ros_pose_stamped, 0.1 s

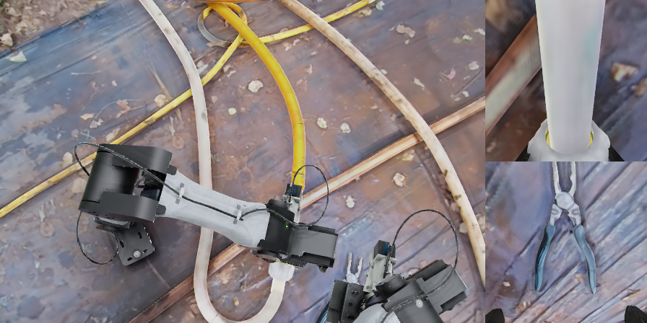R 328 -182 137, -2 0 -100, 74 -67 -1, 89. L 276 -18 39, 17 -5 -98, 75 -64 16, 46. Camera 150 -75 1003, 13 25 -96, 89 -45 0
right_pose: {position: {x: 0.3282, y: -0.1825, z: 0.1371}, orientation: {x: -0.914, y: -0.405, z: 0.008, w: 0.002}}
right_gripper: {position: 0.0894}
left_pose: {position: {x: 0.2764, y: -0.0184, z: 0.0389}, orientation: {x: 0.903, y: 0.420, z: 0.067, w: 0.059}}
left_gripper: {position: 0.0457}

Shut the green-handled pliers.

right_pose: {position: {x: 0.3280, y: -0.1823, z: 0.1372}, orientation: {x: -0.914, y: -0.405, z: 0.008, w: 0.002}}
right_gripper: {position: 0.0898}
left_pose: {position: {x: 0.2765, y: -0.0107, z: 0.0358}, orientation: {x: 0.902, y: 0.423, z: 0.072, w: 0.046}}
left_gripper: {position: 0.0004}
